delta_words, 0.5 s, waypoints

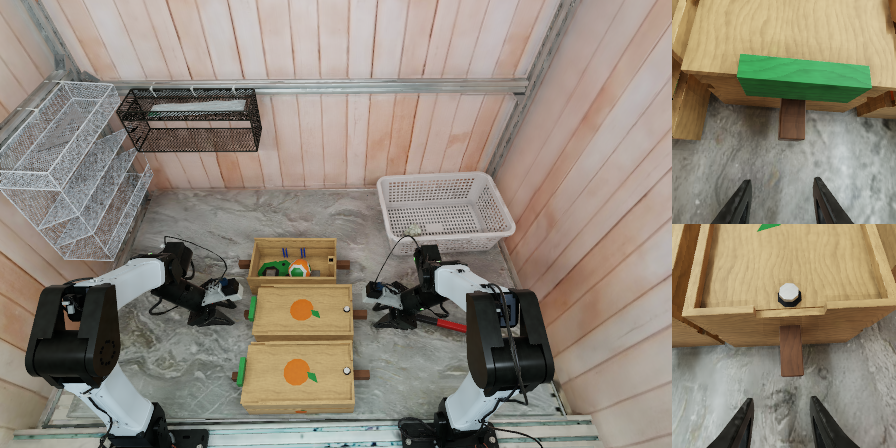R 104 826 382, -69 73 -2, 2 5 100, 42. L -263 833 392, 65 76 -3, 5 -9 -99, 41. Camera 882, 0 77 63, 100 0 0

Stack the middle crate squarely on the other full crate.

R left 6 down 1 away 8 tipaway 3 ccw 1 tipleft 1 open 1 L right 16 up 5 near 1 tipaway 5 cw 2 tipright 4 open 1
